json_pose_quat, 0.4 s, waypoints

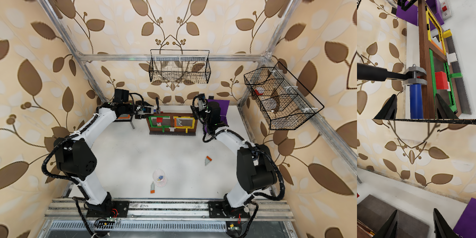R 510 -154 235, 88 41 -24, 42 -91 2, 46. L 465 109 238, 38 -77 -51, -77 5 -64, 48. Camera -55 -54 801, 63 0 -78, 0 -100 0
{"right": {"position": [0.510, -0.154, 0.235], "rotation": [0.128, -0.767, -0.176, -0.603], "gripper": 0.046}, "left": {"position": [0.465, 0.109, 0.238], "rotation": [0.067, 0.484, -0.722, 0.489], "gripper": 0.048}}

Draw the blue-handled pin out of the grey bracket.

{"right": {"position": [0.496, -0.088, 0.270], "rotation": [0.200, -0.710, -0.278, -0.616]}, "left": {"position": [0.470, 0.112, 0.234], "rotation": [0.056, 0.498, -0.715, 0.487]}}
